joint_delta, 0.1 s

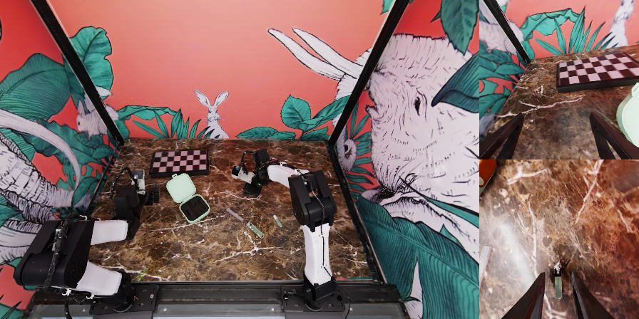R joints 19 122 83 -31 -21 -47, 419 -100 23, 17 43 -89, 93 -37 0, 37. L joints -5 86 21 43 -10 9, 384 324 107, 91 15 -38, 8 -98 -19, 91. Camera -105 -49 869, 64 -2 -77, -1 -100 2

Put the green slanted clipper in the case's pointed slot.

R500499494503500500499
